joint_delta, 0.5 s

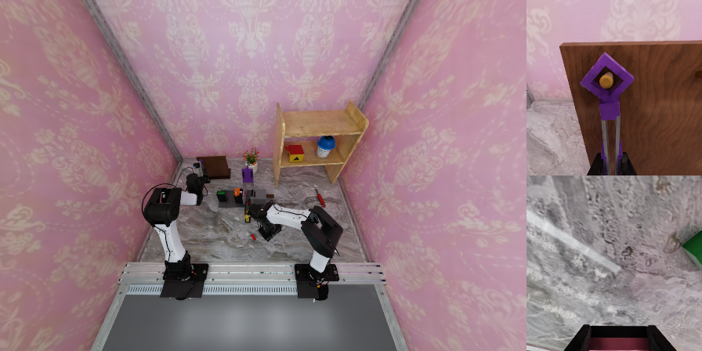R joints 53 99 61 -58 3 16, 165 -100 42, -5 -13 -99, 61 -79 7, 43. L joints 1 117 53 55 -4 0, 540 321 123, 98 8 -17, 8 -100 0, 13. Camera -111 -54 898, 62 0 -79, 0 -100 0

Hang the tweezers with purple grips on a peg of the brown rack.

R476618588374448397494 L500500500500500500487
